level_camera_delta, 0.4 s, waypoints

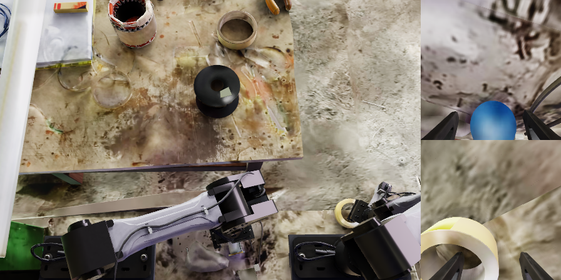R 448 1189 143, 8 99 13, 87 -1 -49, 64. L 31 1186 80, 4 98 -21, 97 1 25, 78. Camera 711, -3 95 32, 100 3 0

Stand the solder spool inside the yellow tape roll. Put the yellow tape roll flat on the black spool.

R497501499498500503501 L503503499502503499499
